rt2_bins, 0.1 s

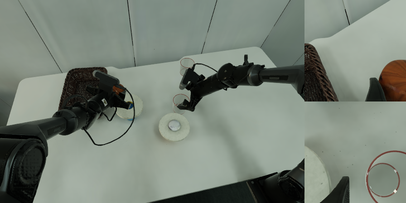R 389 -130 116, 35 42 -84, 81 -59 3, 98. L 436 137 177, 74 -41 -53, -57 -81 -16, 54. Camera 1 96 711, 55 -13 -83, -22 -98 0

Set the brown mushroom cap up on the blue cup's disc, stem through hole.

0 128 126 127 127 129 129 2 124 127 128 123 129 128 145
